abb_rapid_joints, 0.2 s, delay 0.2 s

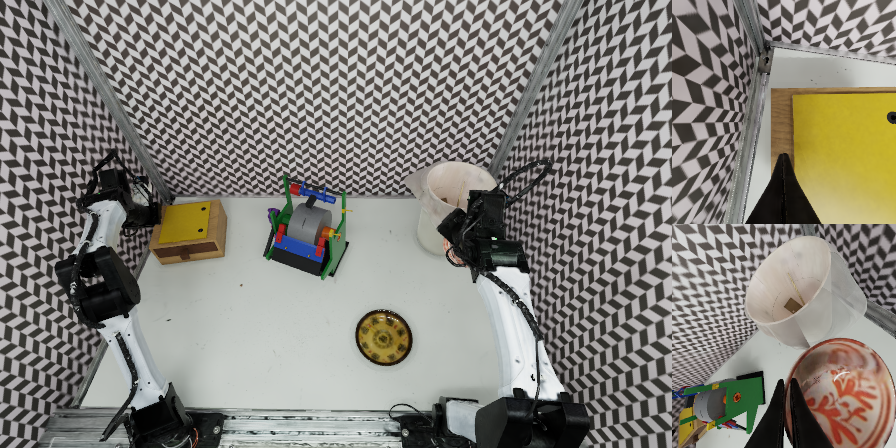R joints -4 74 76 -40 0 39, 381 -333 285, 77 -7 -64, -47 -74 -48, 6. L joints 22 131 121 -49 8 12, 533 503 124, 51 7 -85, 15 -99 0, 0. Camera -103 -68 887, 63 2 -78, 1 -100 -1
T_ROB_R: MoveAbsJ [-4.3,74.3,76.0,-40.1,0.3,38.9], vmax, fine, tool0;
T_ROB_R: g_MoveTo 6.1;
T_ROB_L: MoveAbsJ [22.4,130.7,121.0,-49.0,7.9,11.7], vmax, fine, tool0;
T_ROB_L: g_MoveTo 0.0;

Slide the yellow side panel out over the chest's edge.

T_ROB_R: MoveAbsJ [1.1,76.2,71.0,-43.4,14.2,34.5], vmax, fine, tool0;
T_ROB_R: g_MoveTo 0.0;
T_ROB_L: MoveAbsJ [22.4,130.1,120.8,-48.5,7.7,11.8], vmax, fine, tool0;
